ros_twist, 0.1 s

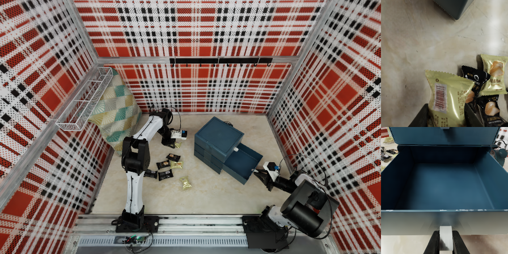R 219 -302 112, 61 70 -37, 76 -65 1, 13. L 411 154 91, -5 -32 -95, -100 4 4, 35. Camera -120 49 895, 64 0 -77, 0 -100 0

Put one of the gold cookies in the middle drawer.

right_twist: {linear: {x: 0.000, y: 0.000, z: 0.000}, angular: {x: 0.00, y: 0.00, z: 0.00}}
right_gripper: {position: 0.000}
left_twist: {linear: {x: 0.000, y: 0.001, z: -0.004}, angular: {x: 0.03, y: 0.01, z: 0.00}}
left_gripper: {position: 0.033}
